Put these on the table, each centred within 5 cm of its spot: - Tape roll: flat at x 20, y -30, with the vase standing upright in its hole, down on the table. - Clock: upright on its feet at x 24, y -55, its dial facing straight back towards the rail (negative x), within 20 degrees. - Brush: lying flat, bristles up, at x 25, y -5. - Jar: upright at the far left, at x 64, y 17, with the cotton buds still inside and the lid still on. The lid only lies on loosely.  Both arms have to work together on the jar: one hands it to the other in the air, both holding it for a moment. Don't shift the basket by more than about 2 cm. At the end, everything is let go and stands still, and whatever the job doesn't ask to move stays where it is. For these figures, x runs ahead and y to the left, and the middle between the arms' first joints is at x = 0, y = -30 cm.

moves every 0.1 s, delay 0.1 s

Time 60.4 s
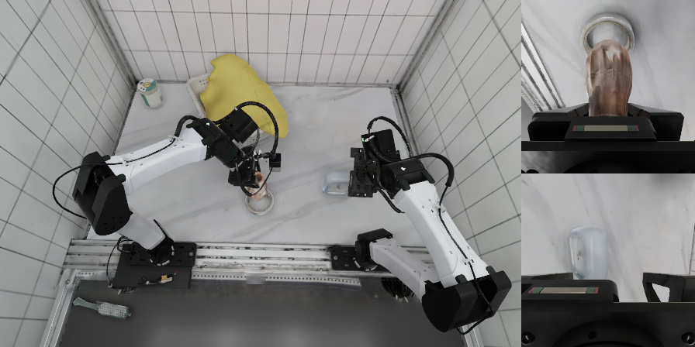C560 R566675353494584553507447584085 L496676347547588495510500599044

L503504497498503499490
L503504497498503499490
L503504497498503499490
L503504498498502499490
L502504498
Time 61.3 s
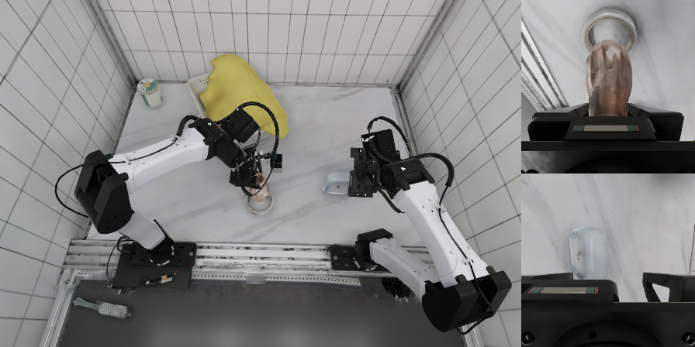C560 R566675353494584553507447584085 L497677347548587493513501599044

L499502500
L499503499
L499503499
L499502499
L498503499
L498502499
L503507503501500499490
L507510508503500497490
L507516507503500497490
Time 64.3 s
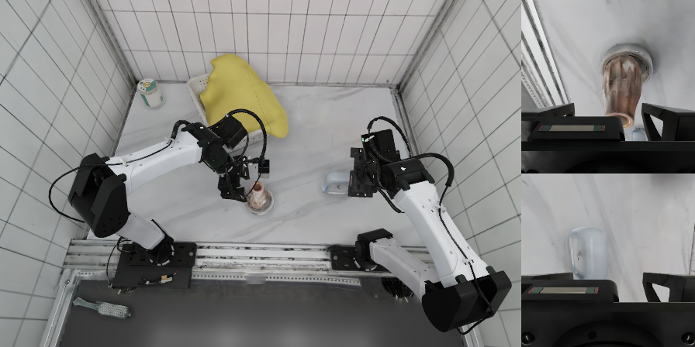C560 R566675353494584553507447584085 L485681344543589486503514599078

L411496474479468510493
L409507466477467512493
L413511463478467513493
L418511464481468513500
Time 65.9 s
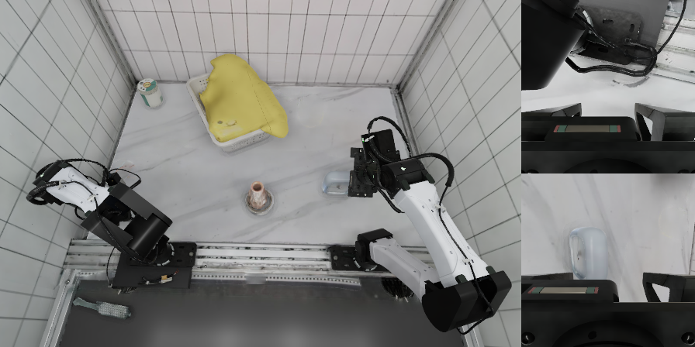C560 R566675353494584553507447584085 L401690320523597500405523480063

L481511441483463499500
L483511438483463498500
L487511432483462498500
L488511428483462498500
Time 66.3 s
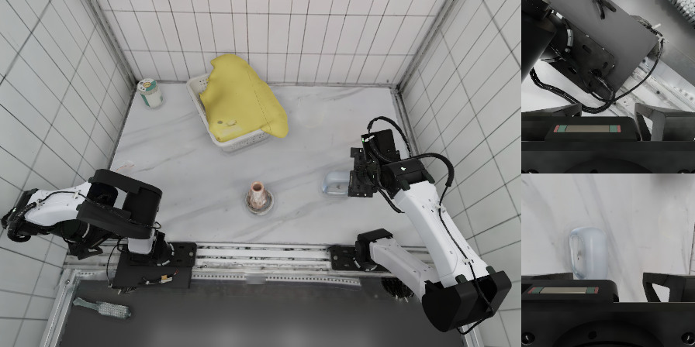C560 R566675353494584553507447584085 L392694304522597499423517439063

L492509422483462500500
L493506418484462500500
L499503424486466500500
L503501432488470499500
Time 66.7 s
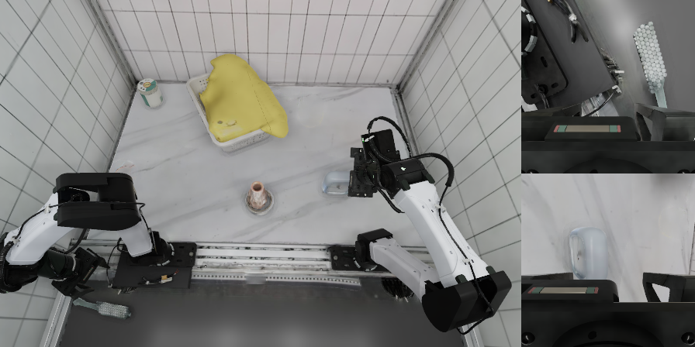C560 R566675353494584553507447584085 L388699281522597498457508410063

L510499455492479497500
L514497473496486494500
L513496488498492494500
L511495494499496494500
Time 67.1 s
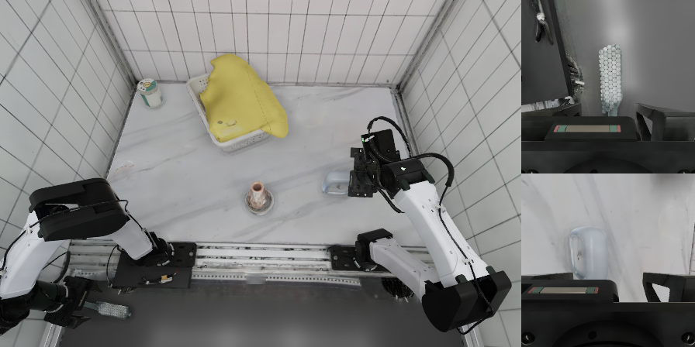C560 R566675353494584553507447584085 L387700268521598498479502402063

L510494496499497494500
L510494497499498494500
L510494497499498494500
L510495498499498494500
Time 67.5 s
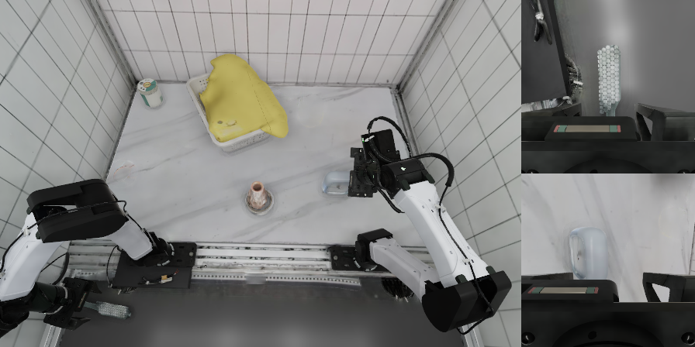C560 R566675353494584553507447584085 L387700267522598498480502402063

L510495498499498495500
L508497500500499496500
L506498501500499497500
L503499501
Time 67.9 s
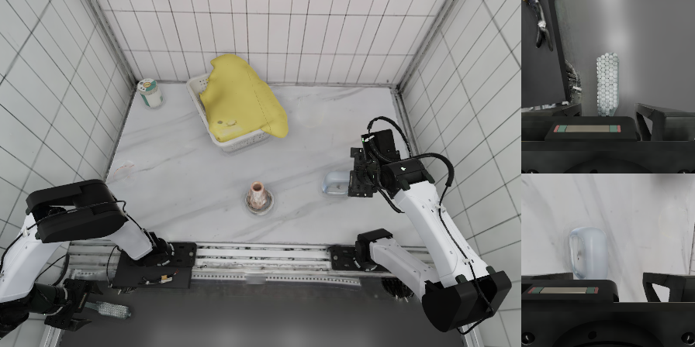C560 R566675353494584553507447584085 L389699266525597497482502402063

hold
hold
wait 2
L491512492497501505500
L483525484493501509500
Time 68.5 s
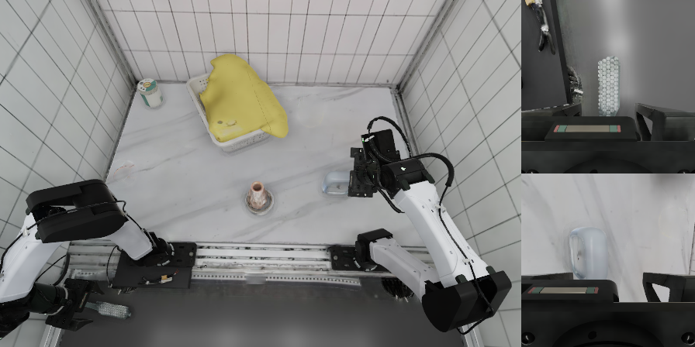C560 R566675353494584553507447584085 L390699266526596497482501402063

L488536486494501507500
L497543493497501504500
L508535502501501499500
L514526508504501496500
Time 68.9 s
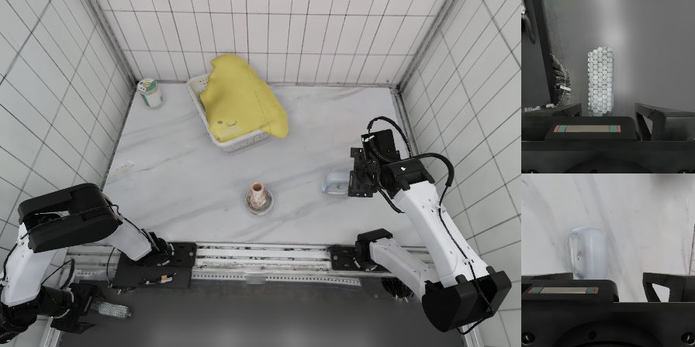C560 R566675353494584553507447584085 L389708265524597495483499401063

L511515506503502497460
L507510504502502499460
L504507502501502500460
L503506502500502500478
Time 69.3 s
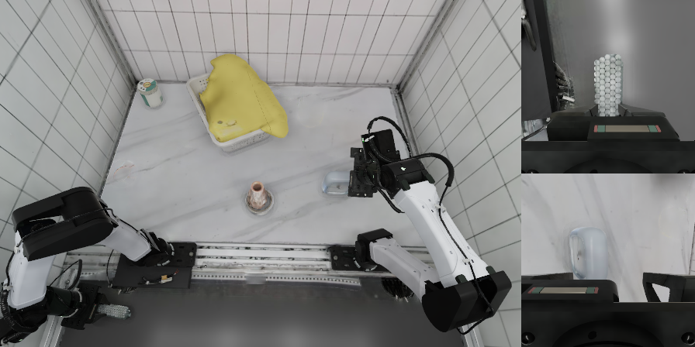C560 R566675353494584553507447584085 L391712266527596497483502401022

L503506502500502500480
L503506502500502500480
L513492511505501495480
L523477520509501490490
L521463518508501492490
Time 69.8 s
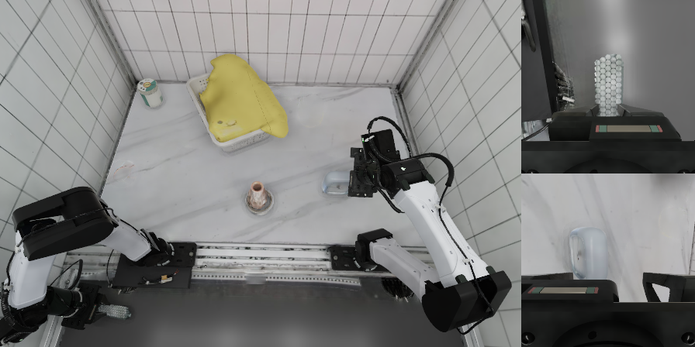C560 R566675353494584553507447584085 L392712266528596498483503401021

L513451511505501495490
L495456496498501503490
L486468488495501507490
L492482493497500504490
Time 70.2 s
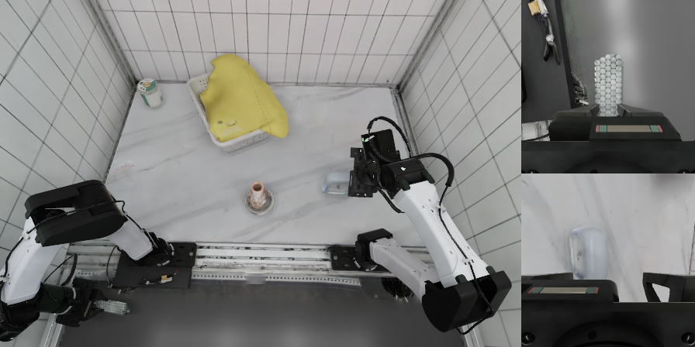C560 R566675353494584553507447584085 L393701267529596499482504402021

L497489497
L499491499
L499491500
L498491499
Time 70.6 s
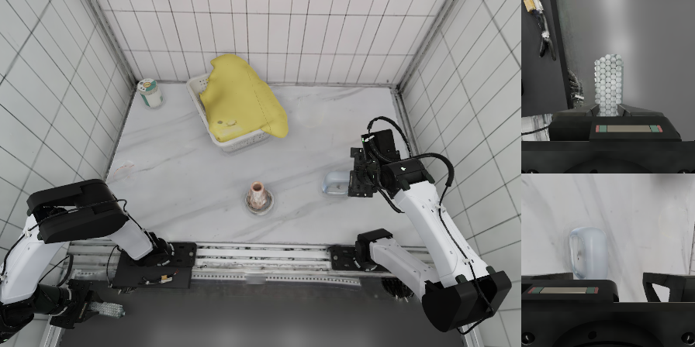C560 R566675353494584553507447584085 L392700266528596498482503402021

L498493499
L499495500
L500498501
hold
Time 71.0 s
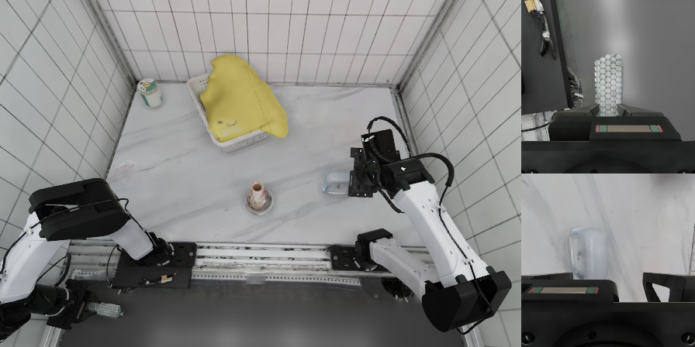C560 R566675353494584553507447584085 L392698266527596497482502402021

hold
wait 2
L506496516502503499490
L512492533503505496490
L516489554503512496490
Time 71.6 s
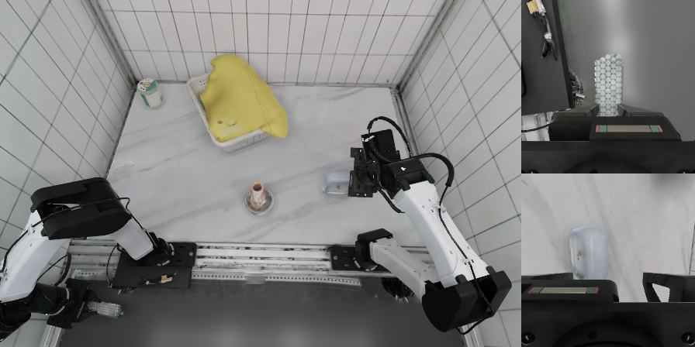C560 R566675353494584553507447584085 L392696267526596496481502402021

L519491570504517494490
L516496571503521495490
L511499565502521497490
L508503558501520498490
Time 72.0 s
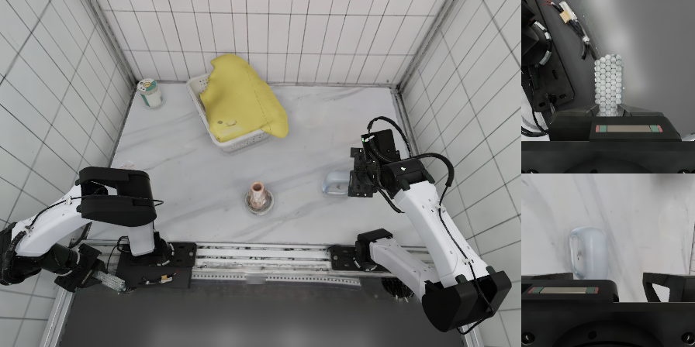C560 R566675353494584553507447584085 L394692287524596490456501410021

L507505554501520498490
L508507553501520498490
L509508552501520499490
L513510553501520499490
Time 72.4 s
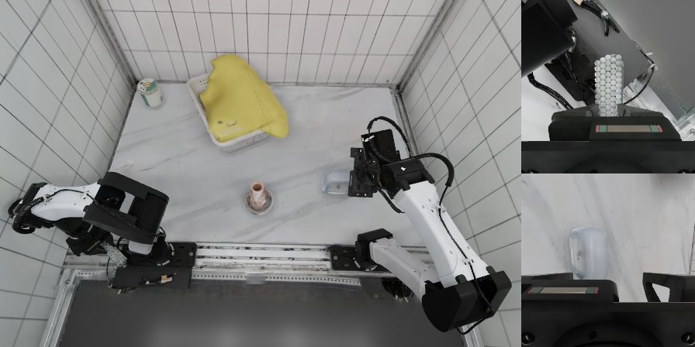C560 R566675353494584553507447584085 L394691305518597483430500429021

L515511553500519499490
L520513555500519499490
L522514558501519499490
L528513560502519500490
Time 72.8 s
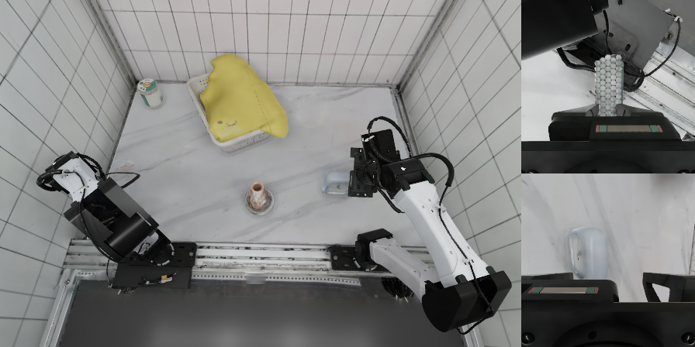C560 R566675353494584553507447584085 L400693322512597478411501454021

L532512563502519500490
L542511565503520500490
L550512565502521500490
L561514564503522500490
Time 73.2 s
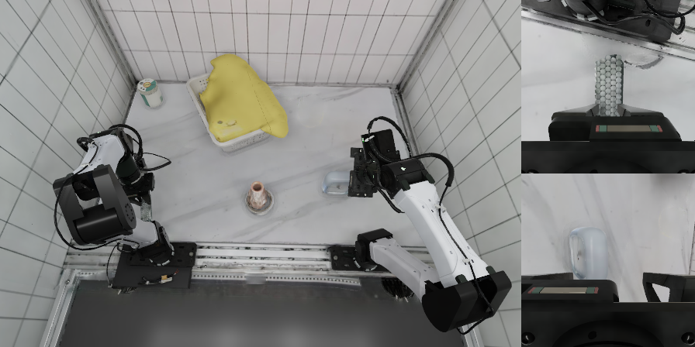C560 R566675353494584553507447584085 L413696340505597475401501484021

L567516564504522500490
L560526554505518499490
L551534544505514499490
L528536517500507500490
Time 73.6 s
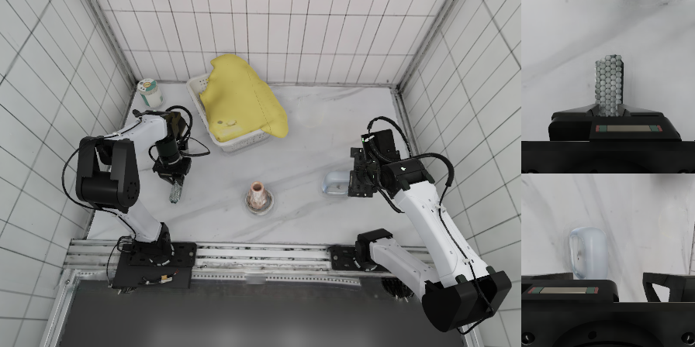C560 R566675353494584553507447584085 L434700358498597477401501514021

L512532498495503501490
L503521493495500501490
L501515490495499501490
L501512492496499501490
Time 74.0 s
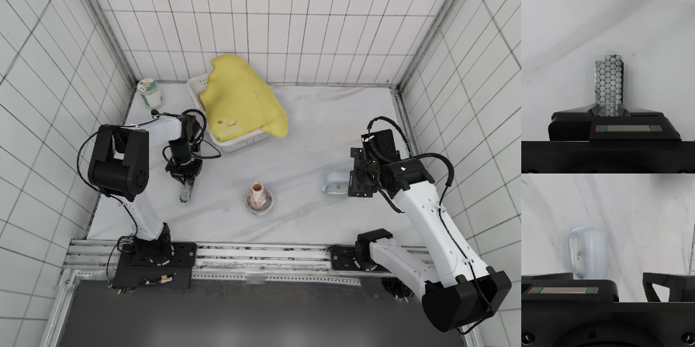C560 R566675353494584553507447584085 L438707360497597476402501518021

L501511492497499500490
L501511492497500500490
L501510492497500500490
L501508494497500501490
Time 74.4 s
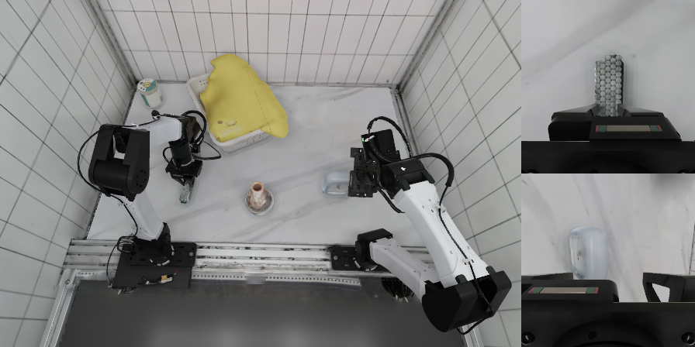C560 R566675353494584553507447584085 L438708359497597475402501518021

L501505497
L501503499
hold
hold
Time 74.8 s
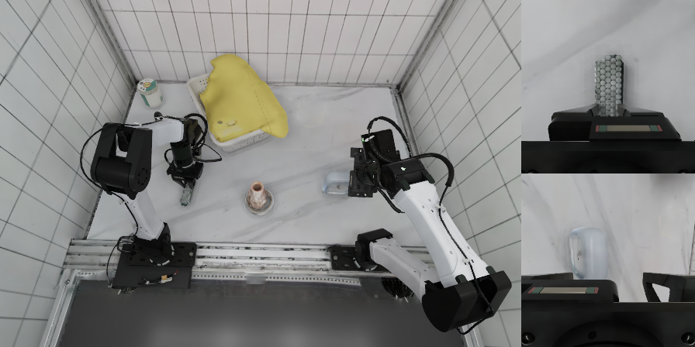C560 R566675353494584553507447584085 L438710359496596474402501518021

hold
L500504499
L500508499
L500508499500500500538
L500505501500500500538
L500502502501500499530
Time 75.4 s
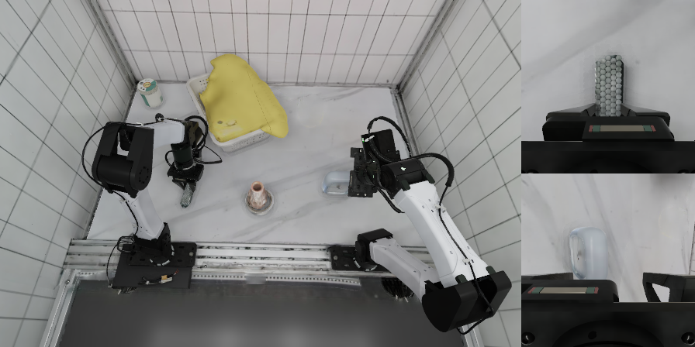C560 R566675353494584553507447584085 L438712358496596473402501518043

L500501502
L498485491495500501500
L495469480489500502500
L489457489492496501500
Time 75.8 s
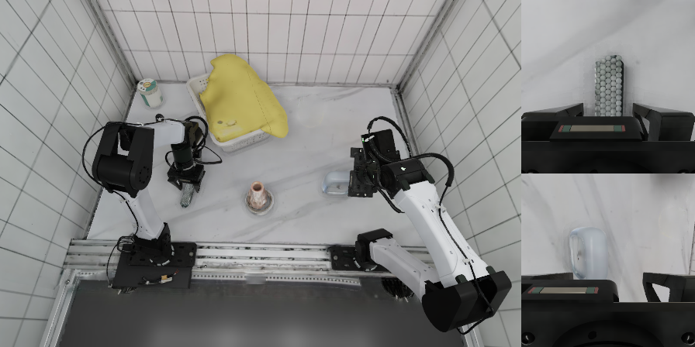C560 R566675353494584553507447584085 L438711357496596471402501518058

L485449505498492500500
L479460517505489499500
L476474520508487499500
L483487511505492499500
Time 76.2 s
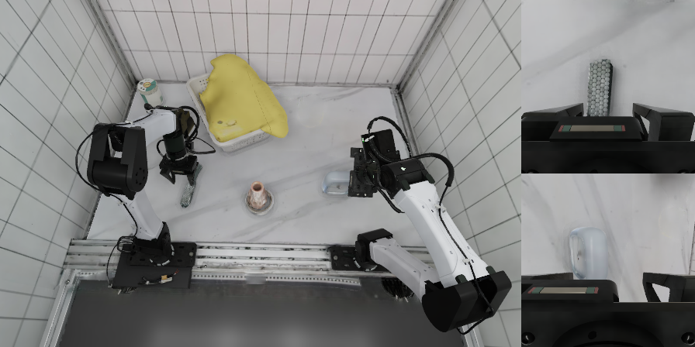C560 R566675353494584553507447584085 L434701360498595469400501510058

L492491506503496500500
L498491505503499500500
L499491505503500500500
L500491505503500500500
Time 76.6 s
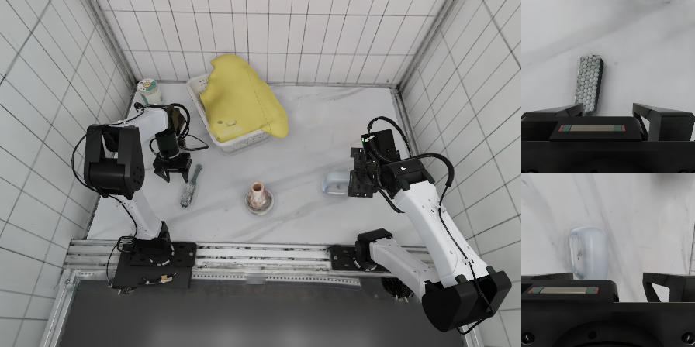C560 R566675353494584553507447584085 L431701361500595470400501504058

L500491505503500500500
L500491504503500499500
L500493502
L500495500
L499498499
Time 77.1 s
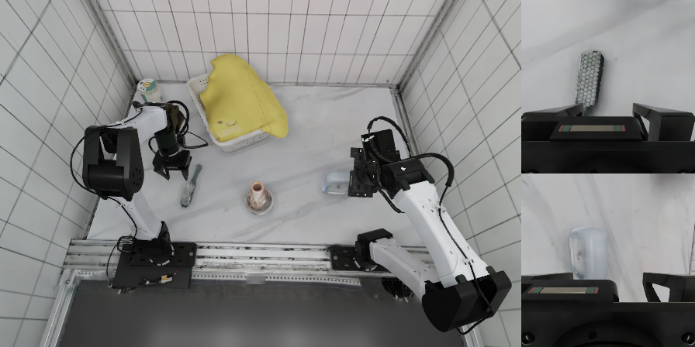C560 R566675353494584553507447584085 L431699362500596473400501504058

hold
hold
hold
hold
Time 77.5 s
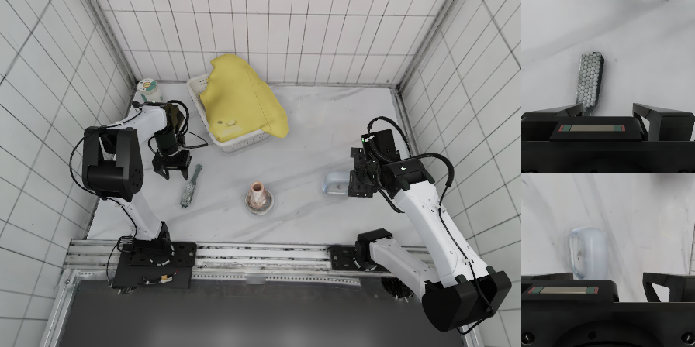C560 R566675353494584553507447584085 L431698362500596473400501504058

hold
hold
hold
hold
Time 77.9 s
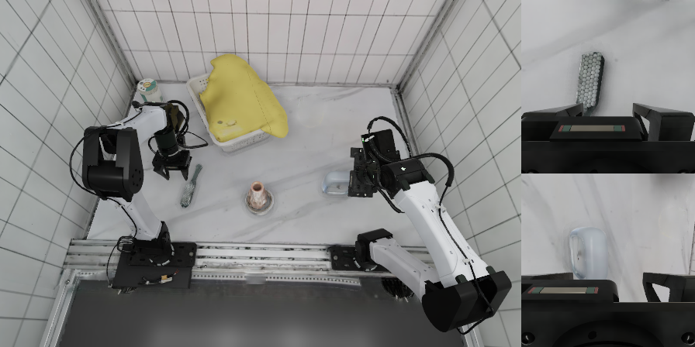C560 R566675353494584553507447584085 L431698362500596473400501504058

hold
hold
hold
hold
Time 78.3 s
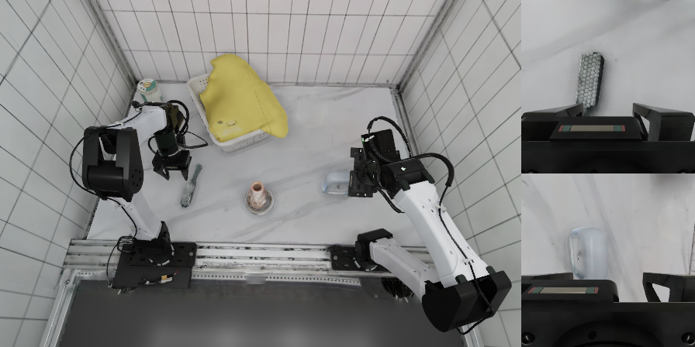C560 R566675353494584553507447584085 L431698362500596473400502505058

hold
hold
hold
hold
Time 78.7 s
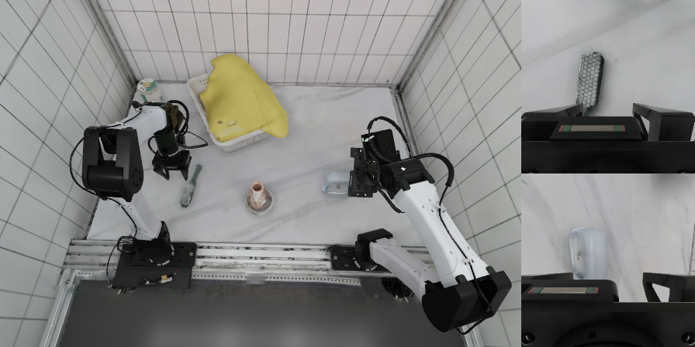C560 R566675353494584553507447584085 L431698362500596473400502504058

done
